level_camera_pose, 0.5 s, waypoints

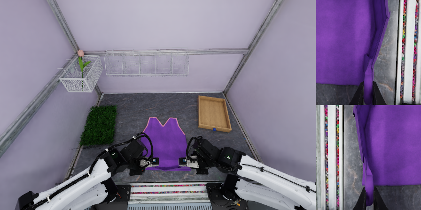R 165 699 165, -43 90 8, -1 -9 100, 11. L -72 701 164, 40 91 11, 3 10 -99, 11. Camera 790, 0 77 64, 100 0 0
R541675291457590508499491600011 L482675291540591511503510401011

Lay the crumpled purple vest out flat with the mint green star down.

R543678288460592502498497600000 L480678288536593504502504400000
